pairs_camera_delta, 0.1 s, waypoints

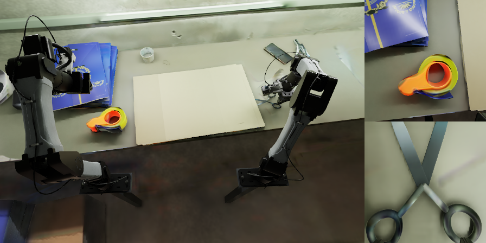R 480 -121 1052, -8 45 89, -10 -89 45, 63. L -372 -120 737, -2 2 100, 100 -4 2, 92. Camera 902, 0 -46 -89

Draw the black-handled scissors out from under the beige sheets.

R: position x=-6 y=+15 z=+14 rotation rx=-2.2 ry=-0.5 rz=+0.9 grip=+1 | L: position x=+0 y=+0 z=+0
